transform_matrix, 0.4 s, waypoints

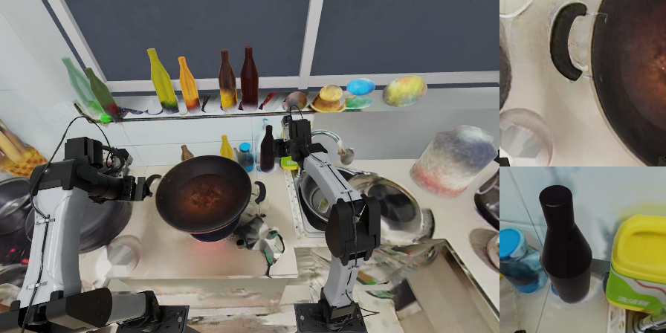R 540 -176 261, 82 16 -55, 19 -98 -1, 73. L 281 324 306, 49 -1 -87, 1 -100 2, 92. Camera -104 -49 812, 69 1 -72, -1 -100 -3
right matrix: 0.537 0.191 0.822 0.540 0.099 -0.982 0.163 -0.176 0.838 -0.006 -0.546 0.261; gripper: 0.073
left matrix: 0.873 0.010 0.489 0.281 0.019 -1.000 -0.013 0.324 0.488 0.021 -0.872 0.306; gripper: 0.092

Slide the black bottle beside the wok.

right matrix: 0.466 0.214 0.858 0.568 0.103 -0.977 0.188 -0.155 0.879 0.001 -0.477 0.268; gripper: 0.072
